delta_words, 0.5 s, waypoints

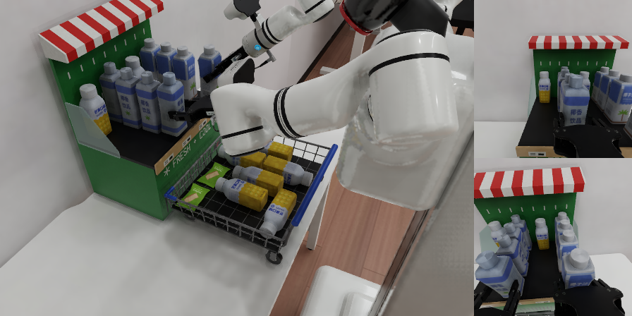R -58 486 903, -65 68 33, 45 0 89, 48. L -131 506 764, -86 29 42, 44 1 90, 49. Camera 783, 0 65 76, 100 0 0

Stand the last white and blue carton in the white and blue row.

R left 21 down 9 away 10 tipaway 0 close 42 L left 5 down 5 away 1 tipaway 0 close 40
